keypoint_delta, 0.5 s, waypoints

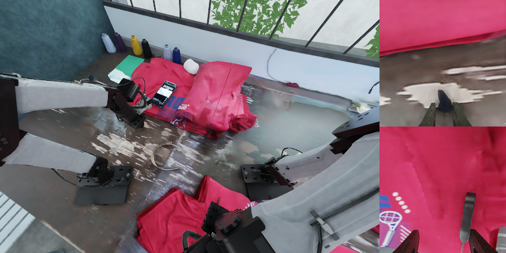R 102 472 -60, 10 99 -1, -88 9 47, 57. L -232 549 315, 8 99 14, 86 0 -51, 20. Camera 563, 1 87 49, 100 -1 0

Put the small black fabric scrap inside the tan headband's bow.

R505444492500501497492500501 L500499500493501505507501496
